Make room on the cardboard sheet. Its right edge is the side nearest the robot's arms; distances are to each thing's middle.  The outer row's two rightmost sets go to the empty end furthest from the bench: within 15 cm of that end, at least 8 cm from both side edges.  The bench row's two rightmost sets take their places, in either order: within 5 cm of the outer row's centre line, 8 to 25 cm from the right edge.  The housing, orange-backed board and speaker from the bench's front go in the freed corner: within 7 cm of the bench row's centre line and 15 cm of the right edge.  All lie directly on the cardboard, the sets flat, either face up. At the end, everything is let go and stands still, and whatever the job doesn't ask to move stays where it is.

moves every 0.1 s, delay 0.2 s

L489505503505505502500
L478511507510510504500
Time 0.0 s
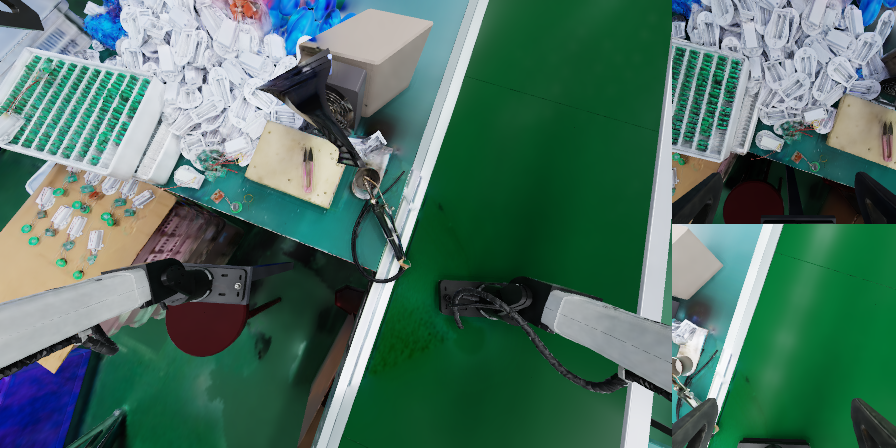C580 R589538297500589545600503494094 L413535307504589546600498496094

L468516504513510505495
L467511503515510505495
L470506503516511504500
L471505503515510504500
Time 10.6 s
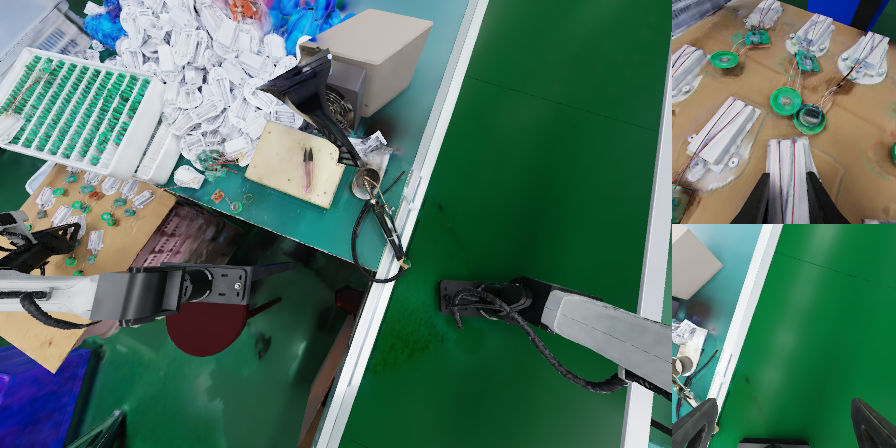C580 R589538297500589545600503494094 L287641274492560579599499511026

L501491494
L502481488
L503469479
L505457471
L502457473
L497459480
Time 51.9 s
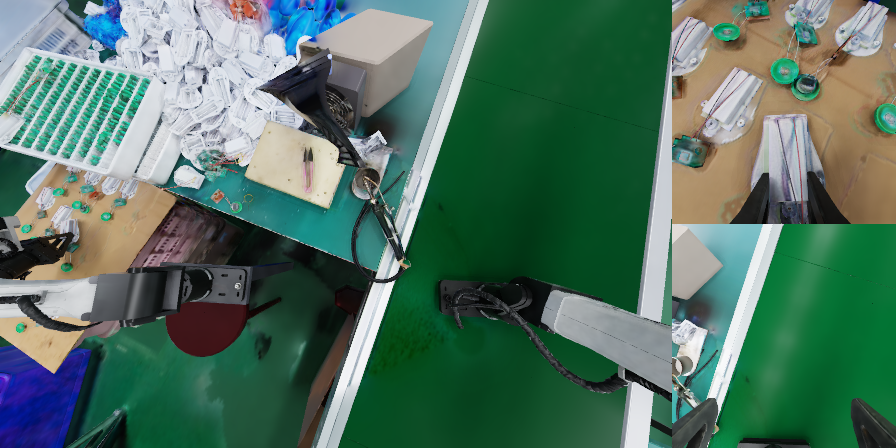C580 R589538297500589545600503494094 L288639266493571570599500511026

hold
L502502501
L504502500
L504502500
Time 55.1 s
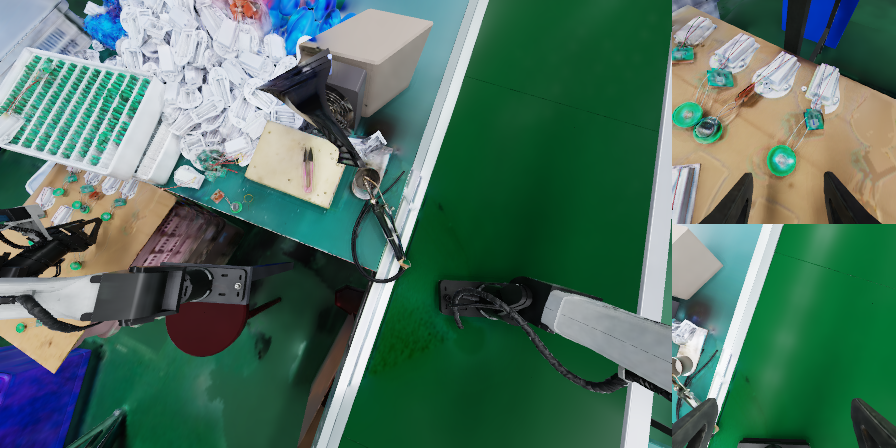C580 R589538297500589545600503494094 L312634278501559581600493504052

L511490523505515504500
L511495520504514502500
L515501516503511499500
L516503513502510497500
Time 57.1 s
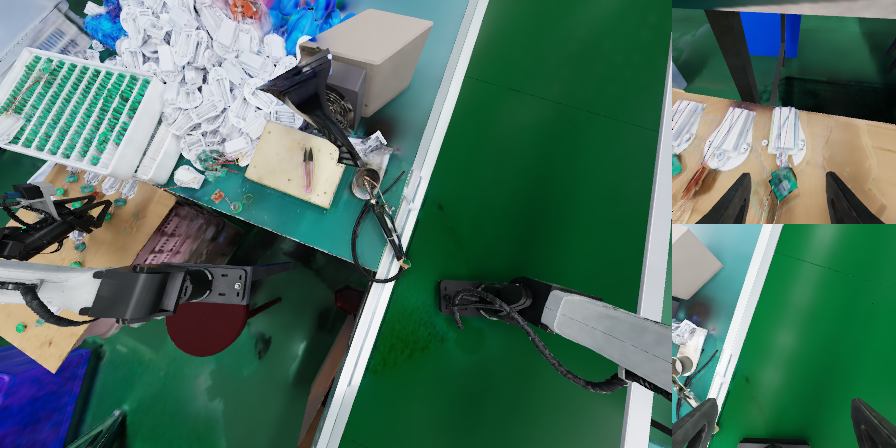C580 R589538297500589545600503494094 L320631292524552582596499472053

L501505508500501500500
L502510516500502500500
L504516523500503500500
L504518525500503500500
L501516523500502501500
L496513518
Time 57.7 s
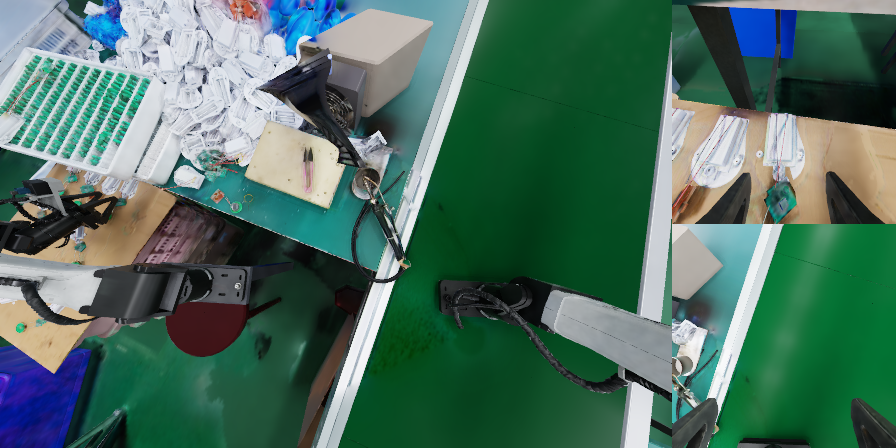C580 R589538297500589545600503494094 L322634297528552581595498469053

L493507511500499503500
L492507508500499503500
L493507507500499503500
L494509507500499503500
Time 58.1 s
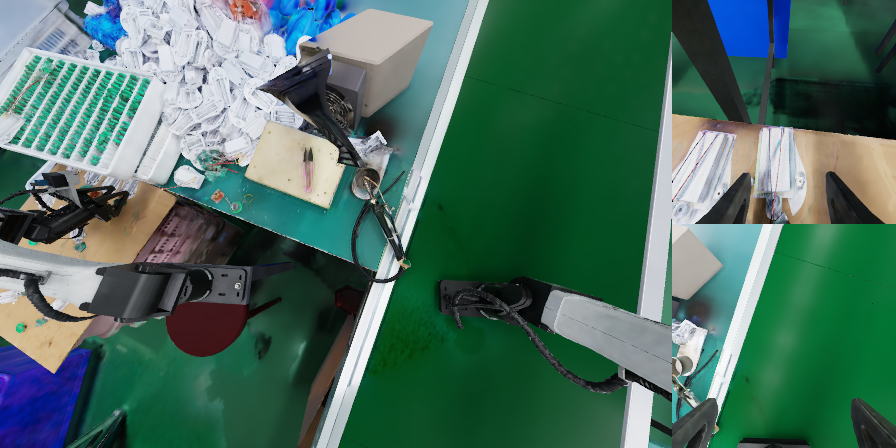C580 R589538297500589545600503494094 L324638302531552580594497466053

L496510508
L496510508
L496510508
L495508506
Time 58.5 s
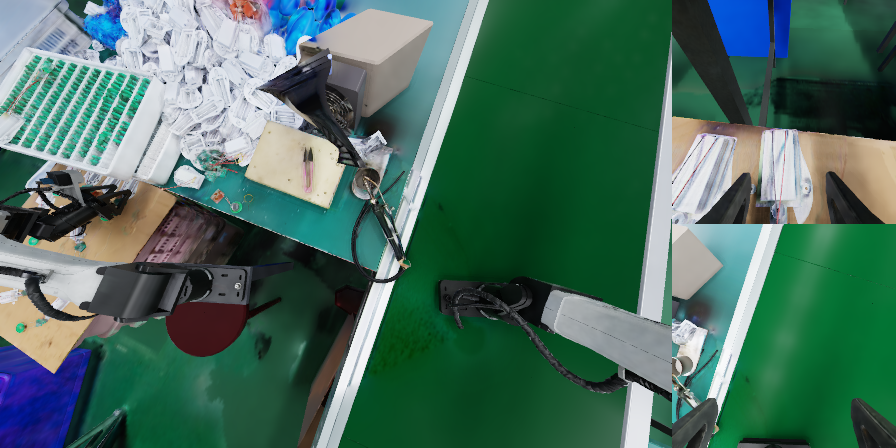C580 R589538297500589545600503494094 L324640304531552580594497466053

L495505504
L494503503
L495503502
L495503502
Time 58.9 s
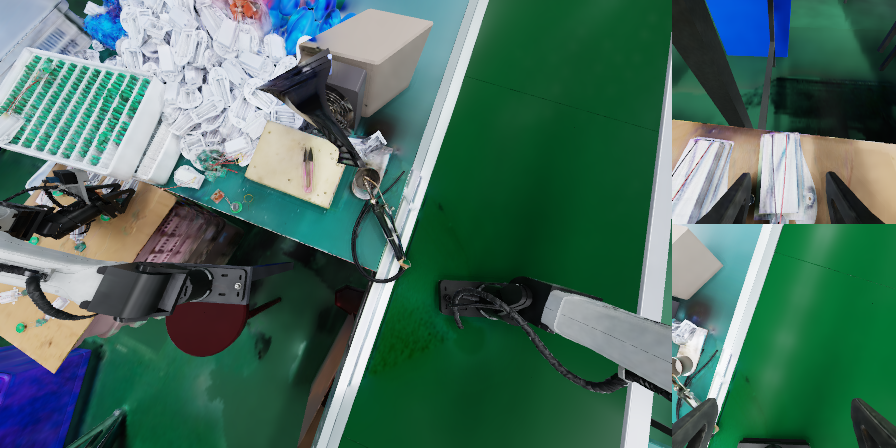C580 R589538297500589545600503494094 L324641305530552580594498466053

L495503501
L497503501
L499502501
L500502500
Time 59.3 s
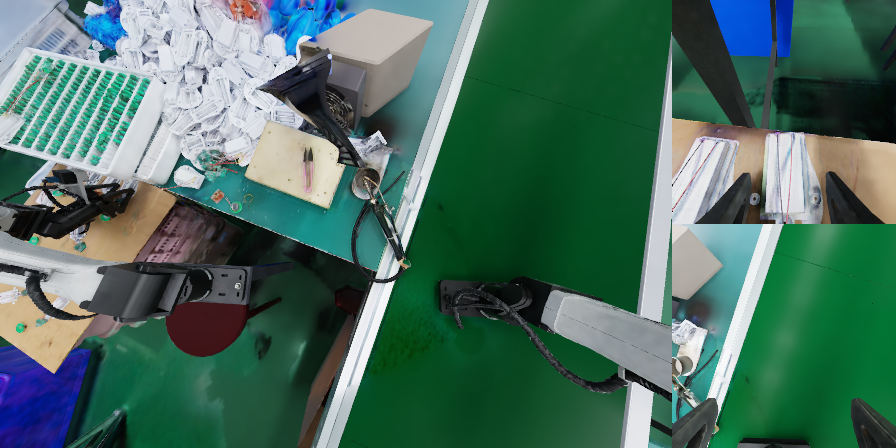C580 R589538297500589545600503494094 L323641306529552580594499467053

L502502500
L502502499
L503502499
L503502499
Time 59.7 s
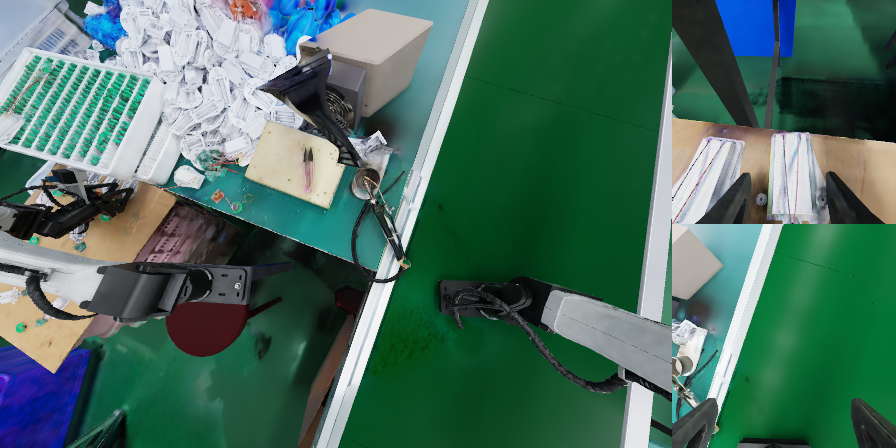C580 R589538297500589545600503494094 L322641306528552581594500467053

L502502499
hold
hold
hold
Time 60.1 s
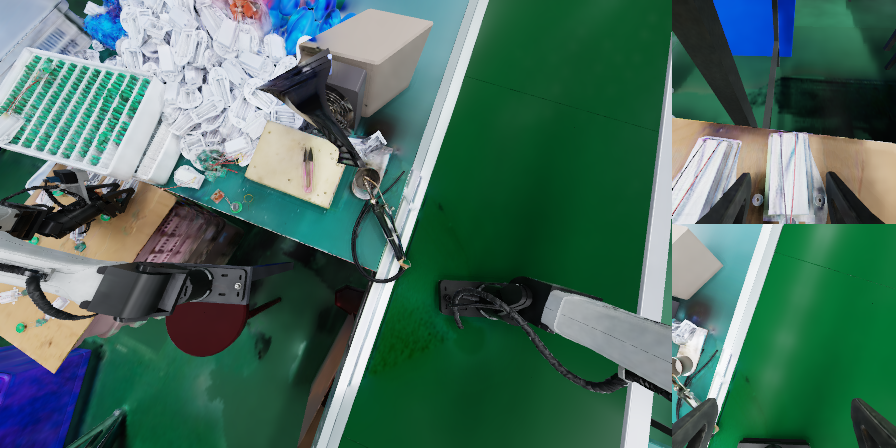C580 R589538297500589545600503494094 L323642306528552580594500467053

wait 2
L500500499500500500460
L500499500500500500460
L500499500500500500466
L500499500500500500475
L500499499500500500475
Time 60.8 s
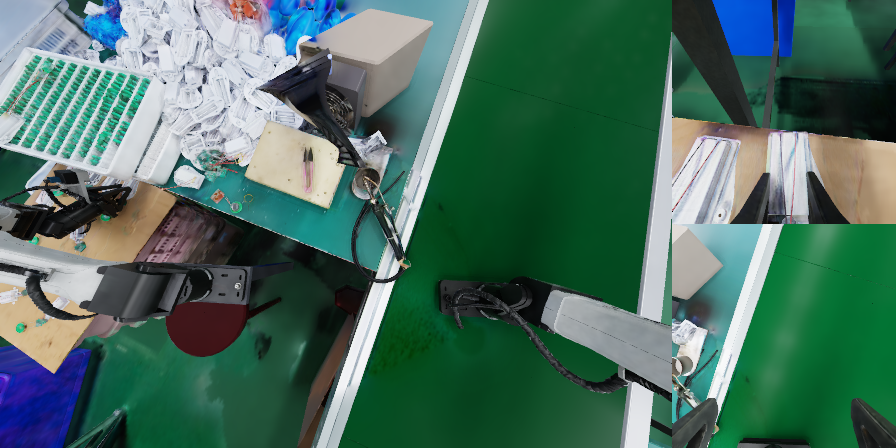C580 R589538297500589545600503494094 L323642306528552580594499467026

L500499499500500500475
L499493496
L498486493
L495478485
L493470480
L487463474
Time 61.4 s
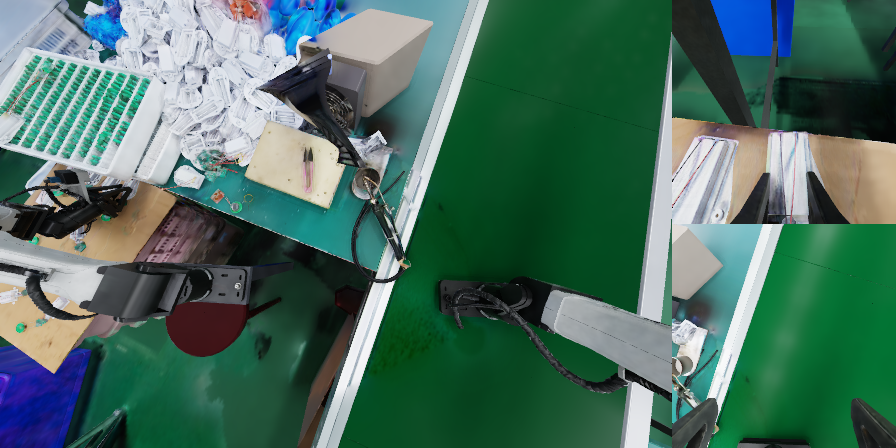C580 R589538297500589545600503494094 L323642305529552580594498467026

L481457472501499504490
L481459480501500505490
L485464490501501506490
L488468497501502506490
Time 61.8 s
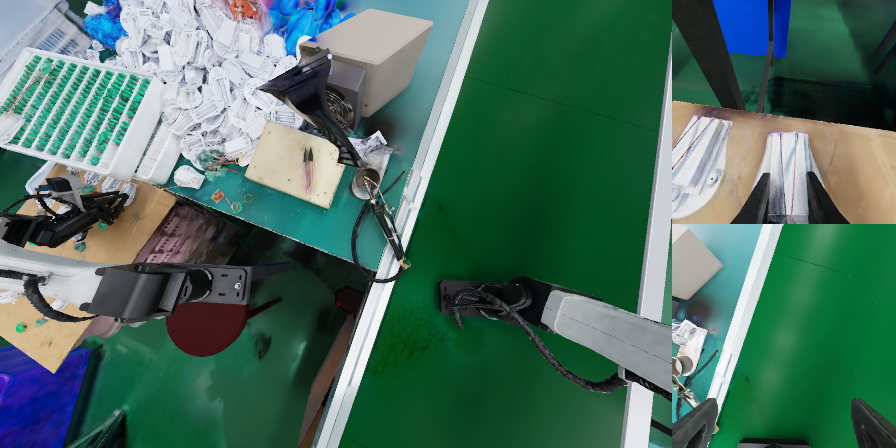C580 R589538297500589545600503494094 L323640299531551580594494468025

L488471499501501506490
L487471500501501507490
L487472500501501507490
L487474501500501507490
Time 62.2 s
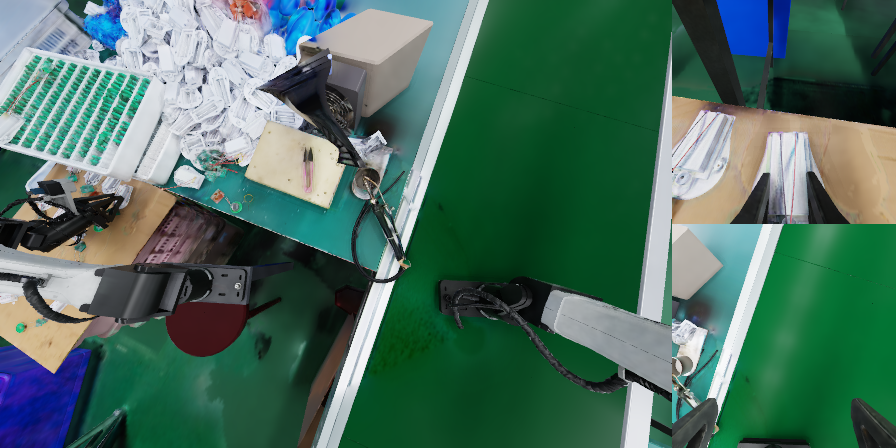C580 R589538297500589545600503494094 L323638297532551580594493467025

L490481500500500505490
L495491499
hold
L503507498
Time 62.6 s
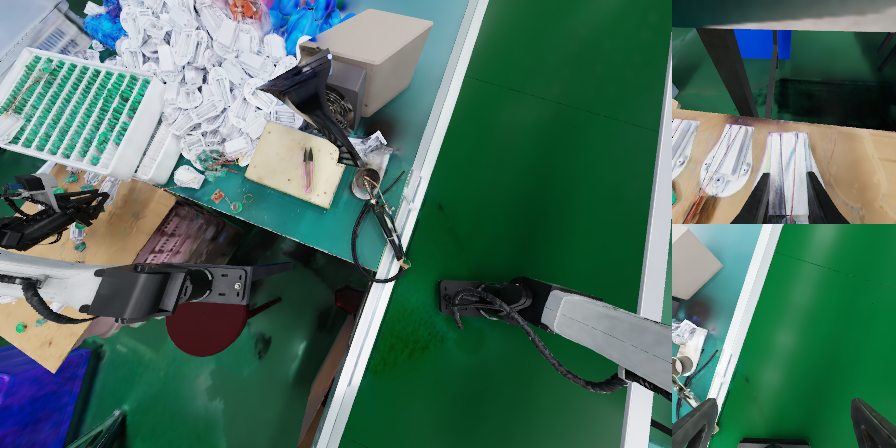C580 R589538297500589545600503494094 L319630297529552580594500466025

L503507498
L503506499
L502506499
L502505499
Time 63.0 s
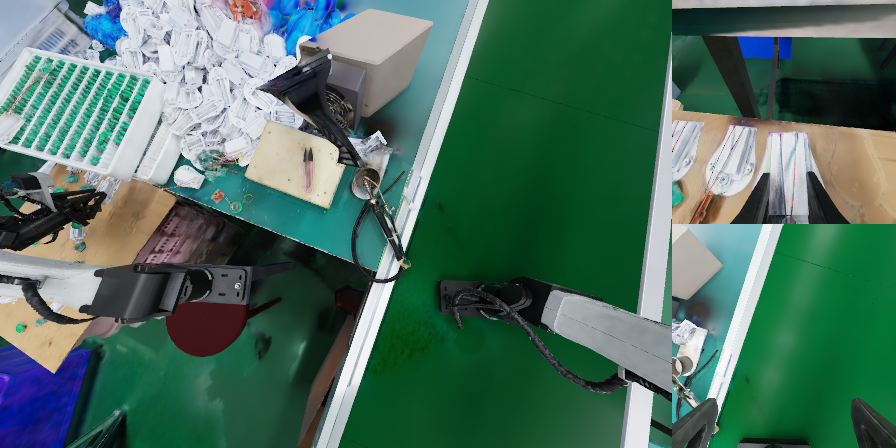C580 R589538297500589545600503494094 L319629297529552580594500466025

L502505499
L502505499
L502505499
L502505499
L494504490501494501490
L485504481501488502490
L481498472501484503490
L472484469502482507490
L467470471502483511490
L464465473502483513490
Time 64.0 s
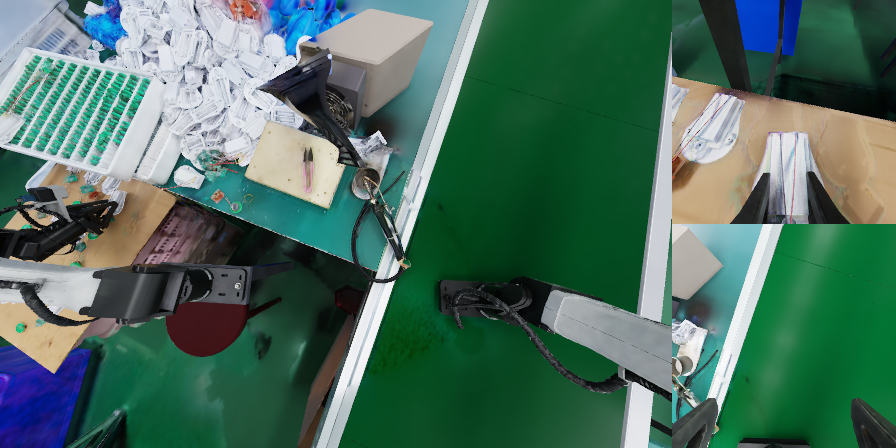C580 R589538297500589545600503494094 L321636290524552582597492477025

L467471474502484512490
L473479472502484509490
L477489470502483506490
L480494469501483505490
